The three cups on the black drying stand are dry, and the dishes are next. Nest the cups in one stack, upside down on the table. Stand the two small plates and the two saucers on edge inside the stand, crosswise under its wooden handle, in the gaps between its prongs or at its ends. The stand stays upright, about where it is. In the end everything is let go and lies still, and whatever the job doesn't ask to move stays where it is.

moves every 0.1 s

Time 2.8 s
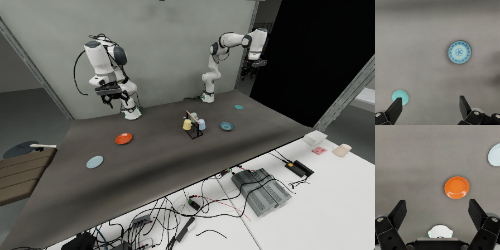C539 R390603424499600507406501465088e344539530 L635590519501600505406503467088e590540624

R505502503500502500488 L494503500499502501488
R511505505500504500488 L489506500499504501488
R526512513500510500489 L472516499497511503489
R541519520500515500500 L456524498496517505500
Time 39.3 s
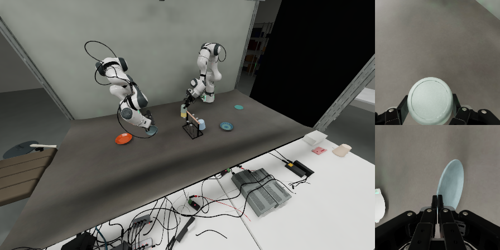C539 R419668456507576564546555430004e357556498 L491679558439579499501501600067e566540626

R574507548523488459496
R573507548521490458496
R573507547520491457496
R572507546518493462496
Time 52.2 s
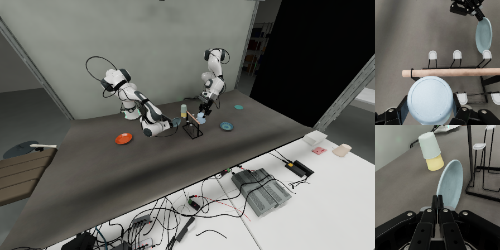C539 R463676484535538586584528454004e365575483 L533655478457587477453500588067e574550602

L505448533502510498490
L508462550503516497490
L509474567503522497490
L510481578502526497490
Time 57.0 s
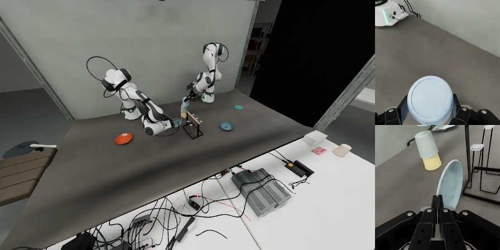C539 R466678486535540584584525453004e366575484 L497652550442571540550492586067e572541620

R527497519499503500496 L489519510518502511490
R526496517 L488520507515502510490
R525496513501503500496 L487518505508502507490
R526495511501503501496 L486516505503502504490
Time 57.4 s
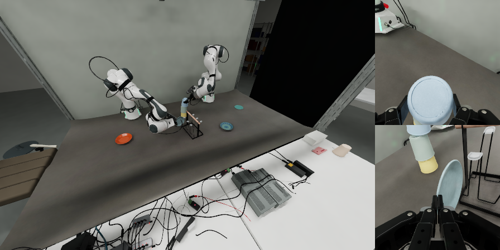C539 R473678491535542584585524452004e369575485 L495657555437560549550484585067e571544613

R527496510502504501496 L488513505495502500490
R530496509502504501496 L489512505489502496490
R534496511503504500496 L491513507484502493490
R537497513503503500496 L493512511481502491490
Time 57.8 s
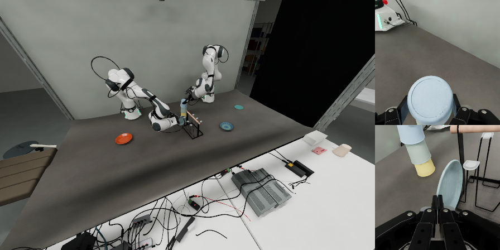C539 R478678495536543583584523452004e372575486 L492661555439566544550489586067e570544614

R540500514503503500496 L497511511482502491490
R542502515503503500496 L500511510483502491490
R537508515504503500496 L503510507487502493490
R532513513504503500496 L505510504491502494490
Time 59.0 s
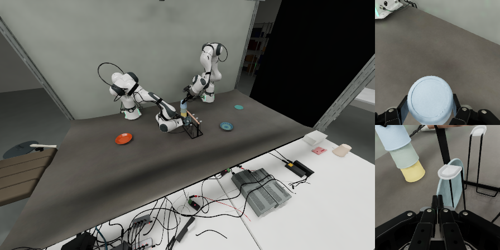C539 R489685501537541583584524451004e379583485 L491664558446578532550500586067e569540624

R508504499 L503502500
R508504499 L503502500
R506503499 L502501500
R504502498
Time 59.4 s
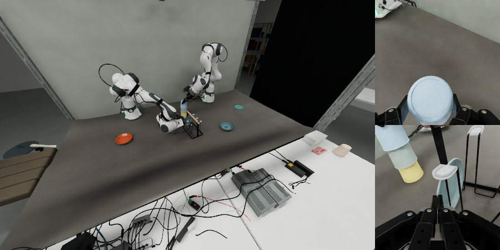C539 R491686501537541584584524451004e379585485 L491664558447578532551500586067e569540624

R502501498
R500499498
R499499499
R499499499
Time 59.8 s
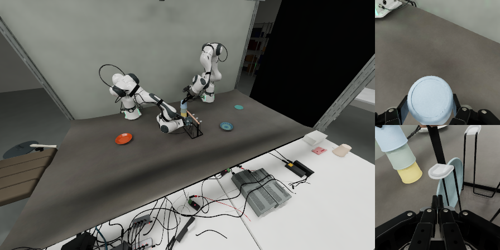C539 R492686501538540583583525451004e380586485 L491664558447579532551500586067e569540624

R499499499
R499499499500501501514 L501501500501500500514
R499498499500500500509 L501500500501500500510
R498499499500500500509 L501501500501500500510
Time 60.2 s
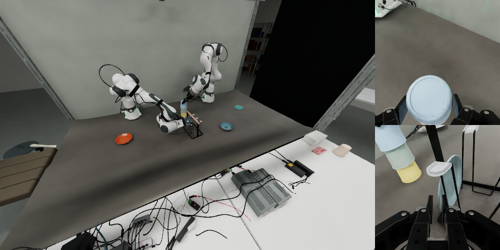C539 R491687500538541583583525450014e380586485 L492665558447579532551500586075e569540624

R499497502 L500500500501500500507
R498495501 L500494498
R497493498 L501489496
R492489489 L508476492
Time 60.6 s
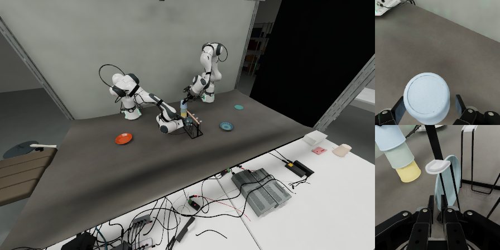C539 R492687499538541583583525449013e379586485 L493665558448579532551499586078e569540624

R487485480 L514463488
R475480467 L524451486502498500500
R463475457501499501500 L532445485503496498500
R446478452501500505500 L548459493509488489500
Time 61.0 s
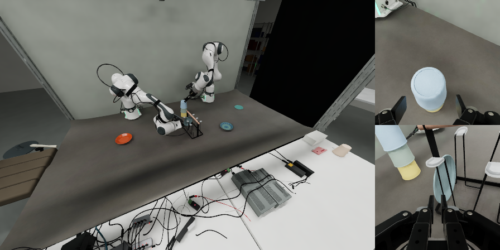C539 R487683490540540582582525448013e377585484 L501655555449580532549497587078e572538629

R432482451502500509500 L561476502514481481500
R418490456502500515500 L572495511519474474500
R410496462503501519500 L579508518522470470500
R405501468503502521500 L583515522522467467500
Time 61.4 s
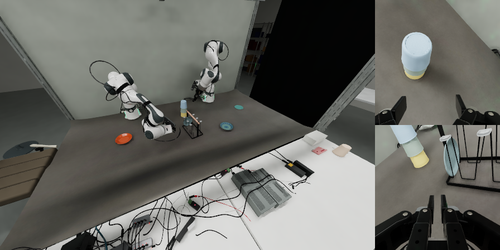C539 R467680473538543582576536446013e368581481 L523654557464586536522471593078e575537635

R403502472503502522500 L585517524521465466500
R402502474503503523500 L584516523518464465500
R402501475503503523500 L584515524515464464500
R403500474503503523500 L584514524512464463500
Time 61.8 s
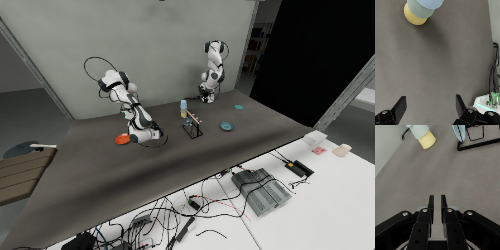C539 R441682461533548581563553443013e360577480 L550661563484589543474455585078e577537636

R404500474503504523500 L584514524510464462500
R405500474503504523500 L584514524507463462500
R406501473503504523500 L584514524505463461500
R406500472503504523500 L584515523501464461500
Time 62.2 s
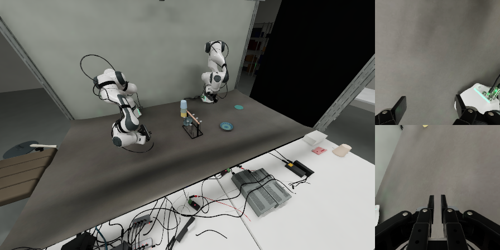C539 R414684450527553580546566441013e354575480 L577666570505588548430469564078e578537636

R408500469503505522500 L584516522498465461500
R409500468503505522500 L584517520494465460500
R409501466503505522500 L584519520492466460500
R409503466503506522500 L583520519489466460500
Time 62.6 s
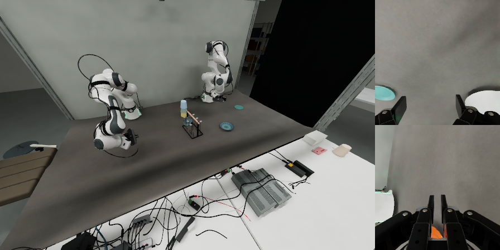C539 R388684440522558579526574438013e348576478 L604671577526583549407509535078e580537635

R410505465503506522500 L583522519488467460500
R411508464503506521500 L583524518485468460500
R411510464503506521500 L583526517483470461500
R421517472503506519500 L582528517481471461500
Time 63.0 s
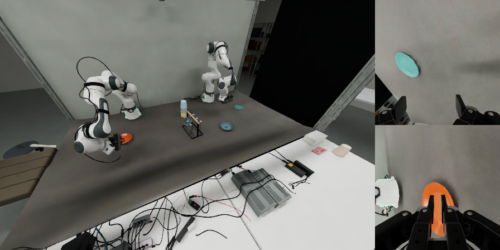C539 R362684428516562577505577437013e343580475 L631676583547575548415553501078e584538632

R431523480503505517500 L582528517479472462500
R452531496503503513500 L576532517481475466500
R468536508504501509500 L570536517483478471500
R482533513503499506500 L555541516488484480500
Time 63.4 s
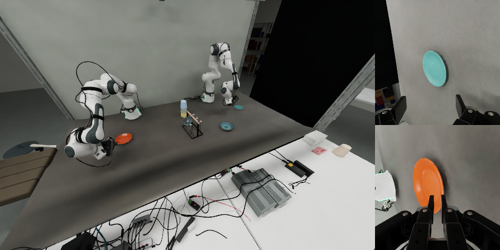C539 R349692425514563577493578438013e340586472 L654683591561564547442576471078e591541622

R489528514502498504500 L544544512492489487500
R491518513502498503500 L530538505496493494500
R491509511502498503500 L521531500498496497500
R491504509502498503500 L514520496
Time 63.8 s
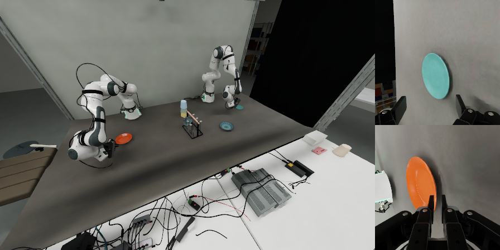C539 R349697427514562577492578438013e340588471 L662693595563561548450579465078e597545613

R491503508501498503500 L510512493
R491503508501498503500 L507506493
R491502508501498502500 L506504493
R494502508501498502500 L506504494
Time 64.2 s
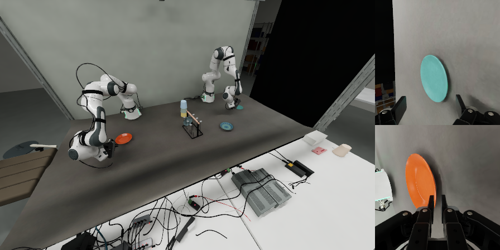C539 R347697427512562577491578438013e340588471 L662694595563561548450579465078e598547611

R497501506 L505504495
R499499504 L505504496
R500498502 L503504498
R499497501 L502504499
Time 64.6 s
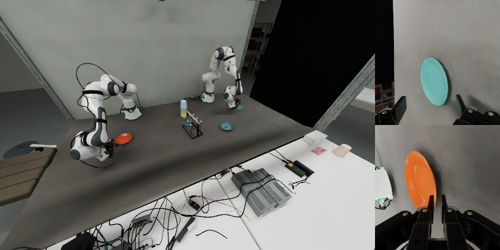C539 R347698429510562578491579439013e340588471 L664695594562561548451579463078e599547611

R499496500 L500503499
R499497500 L499502499
L498500498
L499499499
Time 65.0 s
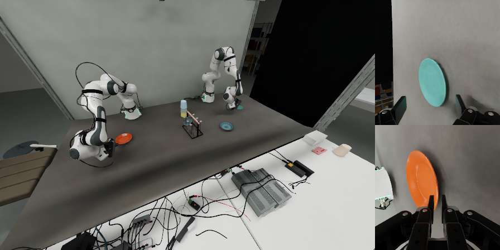C539 R347697429510562578491578439013e340587472 L664696593562562548451579463078e600548610

L499498500
L500498501
L500498501
L500498501
L500498501
L500498501
L500498501
L500498501
L500498501
L500498501
L500498501
L500498501
L501501501500500500460
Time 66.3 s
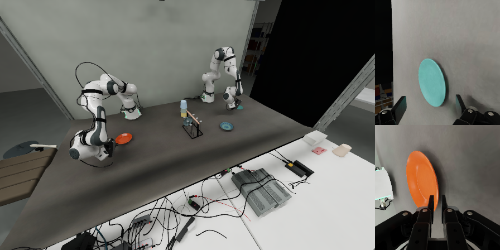C539 R347697429511562578491578439013e340586472 L664696593562562548451579463078e600548610

L502503502500500500460
L502504501500500500460
L503506502500500500460
L503509501500500500474
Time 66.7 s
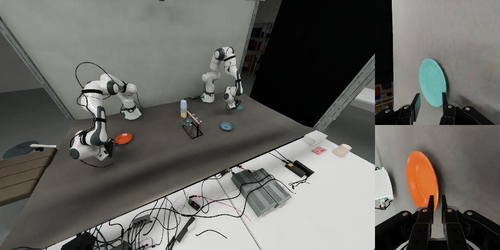C539 R347697429511562578491578439013e340586472 L664696594562561548451579463030e600548610

L503510501500500500482
L503512501
L503515501
L503514500
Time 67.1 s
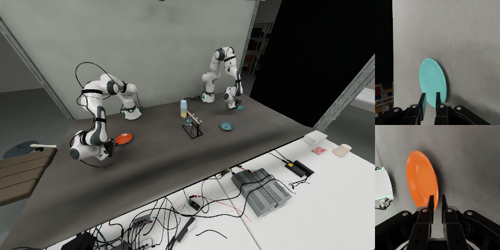C539 R347697429511562578491578439013e340586472 L665696594563561548452579463019e600548609

L504516500
L505517499
L504516498
L504517498
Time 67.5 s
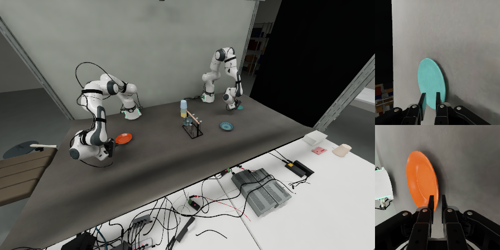C539 R347697429511562578491578439013e340586472 L665698595563560549452580463019e601549608

L505518498
L504516498
L504517498
L503517498
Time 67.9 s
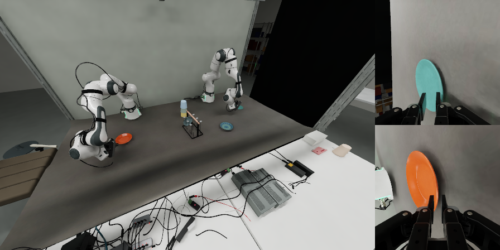C539 R347697429511562578491578439013e340587472 L666700595563560549452580463019e602551606

L503516498
L502516498
L502516498
L502516498
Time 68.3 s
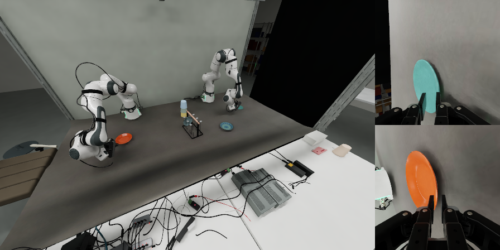C539 R347698429510562578491578438013e340587472 L666701595563560549452580463019e603552605

L502516498
L502516498
L502516498
L502516498
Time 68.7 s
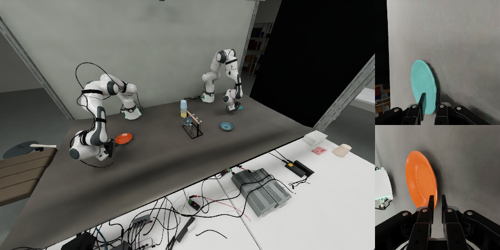C539 R347698429510562578491578438013e340587472 L666703595563560549452580463019e604553603

L502516499
L502516499
L502516499
L502515498
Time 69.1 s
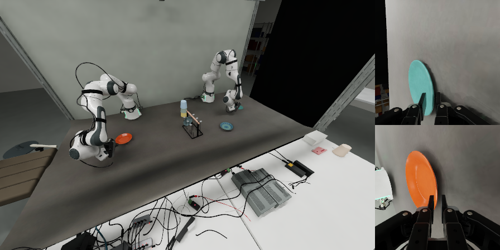C539 R347698429510562578491578438013e340587472 L666704595563560549452580463019e604554602

L502515498
L502516498
L502518499
L501519499
L501519499
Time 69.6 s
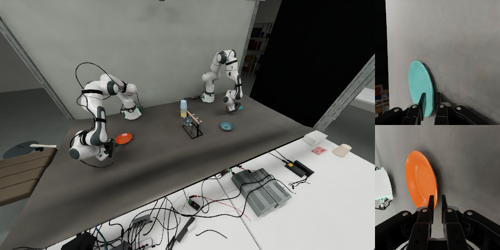C539 R347698429510562578491578439013e340587472 L666705595563560549452580463019e604554602

L501519499
L500500500500500500500
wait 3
L501500502
L502500503
L504500505
L505500505
L505501505
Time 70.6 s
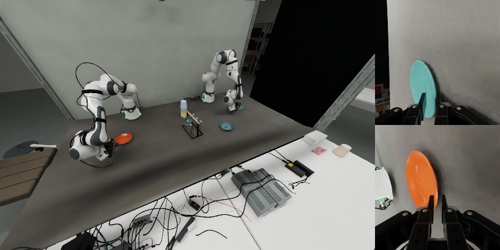C539 R347697429510562578491578439013e340587472 L668704596563560549453580463019e605554602

L506501505
L506502506
L505502506
L503503504
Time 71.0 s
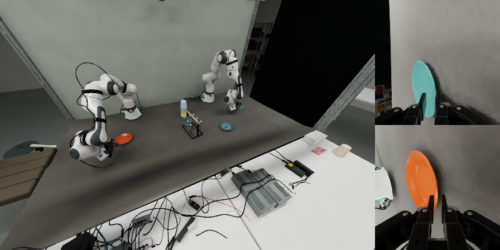C539 R347697429510562578491578439013e340587472 L670704597564559550454581464019e605554603

L500504503
L499504502
L498504502
L498504502
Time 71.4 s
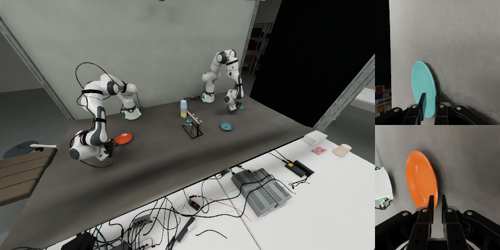C539 R347697429510562578491578439013e340587472 L670704597564559549453581463019e605554603

L498503503
L498502503
L499501503
hold
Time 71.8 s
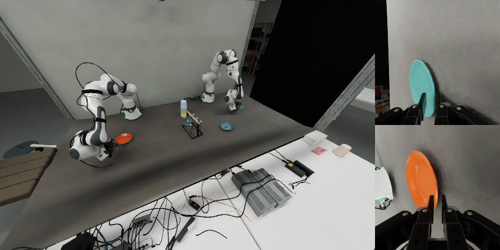C539 R347697429510562578491578439013e340587472 L670705598563560549452580463019e605554603

hold
hold
hold
R500501501500500500510 L499500500500500500480
R501501501500500500510 L499499500500500500480
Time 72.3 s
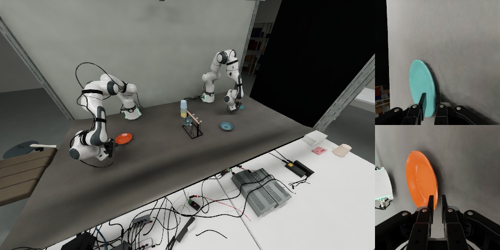C539 R347697429510562578491578439018e340587472 L670705598563560549452580463012e605554603

R501503504500500500509 L499500500500500500481
R501505506 L500499499500500500495
R502508509
R502510512
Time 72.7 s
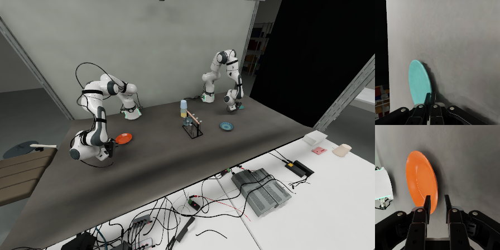C539 R347698429510562578491579439023e340587472 L670705598563560549452580463004e605554603

R503512516
R503513518
R503512521 L500495499
R503510523 L500491500
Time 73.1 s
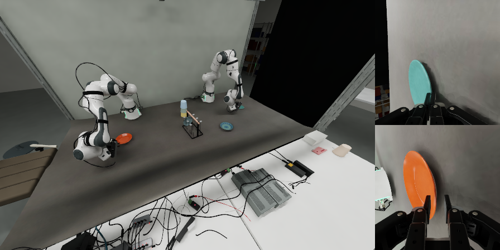C539 R347702433510561579491580440023e340587472 L670704598563560548452580463004e605553603

R503505521 L500479500
R503501518 L499468501
R502497513 L494455496503501505496
R502495510 L489445493505502509496
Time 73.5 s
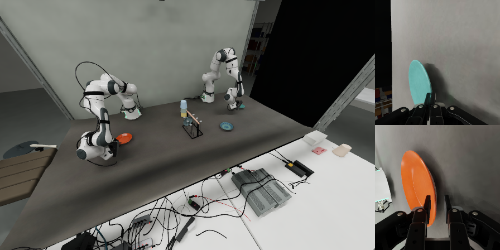C539 R348704436510560579491580441023e341586472 L670698596563562547450579464004e602549609

R502495508 L478441482509505518496
R502496507 L469440472512508525496
R502497507 L460443462515511532496
R502497507 L456446455517513536496
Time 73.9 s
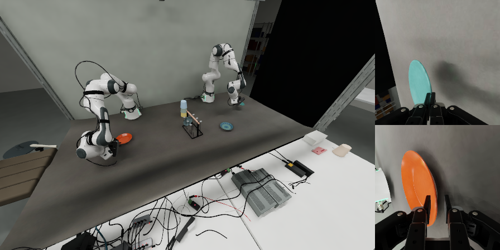C539 R348703436510561578491579439023e341584473 L662681588550571550429566477004e595541622

R502497508 L455451449517514538496
R502497509 L454457445517514539496
R502499509 L453468442515516541496
R502502506 L452477441513517542496
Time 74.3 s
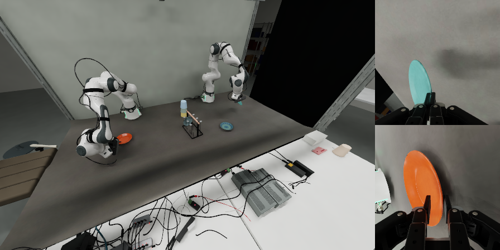C539 R348702438510563577490578438023e341581474 L650666575529579554407537497004e591540625

R501504503 L451488439510517543496
R501504500 L451497438508517544496
R501503498 L450503436506518545496
R501502497 L450506435505518546496
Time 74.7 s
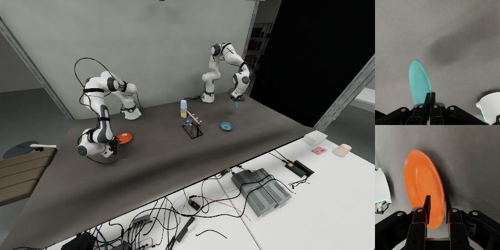C539 R348702439510562578491578438023e341581475 L637661560506584554401497517004e593542618

R501502497 L450507435503518546496
R501502497 L450508434500518546496
R501502497 L450510434496518545496
R501502497 L450511434492518546496
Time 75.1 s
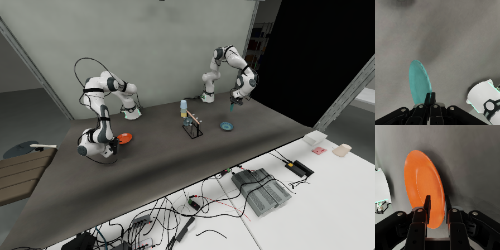C539 R348702439510562578491578438023e341581475 L624661544483583554416459536004e599549607

R501502497 L449511435489517546496
R501502497 L448511436488517546496
R501502497 L448511436486516546496
R501501497 L447512435485516545496
